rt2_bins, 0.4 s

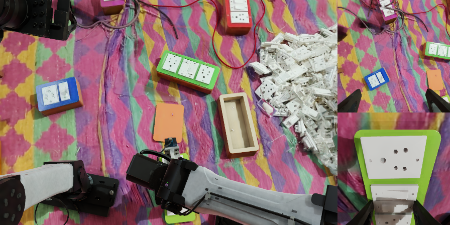R 42 -18 28, 0 0 -100, 30 -95 0, 58. L 278 276 323, 50 1 -87, 0 -100 -1, 95. Camera 12 -6 704, 32 6 -94, 19 -98 0

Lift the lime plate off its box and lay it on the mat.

0 129 129 128 128 127 128 113 128 128 128 128 128 128 0
